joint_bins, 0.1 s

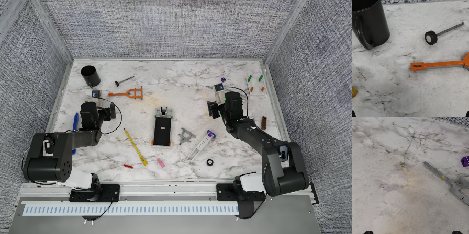R joints 12 79 37 9 -2 -8, 384 -217 120, 81 20 -55, 31 -95 10, 66. L joints 0 87 25 36 -5 4, 390 315 83, 90 7 -44, 4 -100 -9, 92. Camera -144 -15 923, 48 -2 -87, -1 -100 2

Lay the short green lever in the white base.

138 134 141 101 127 123 90 128 128 128 128 128 128 255
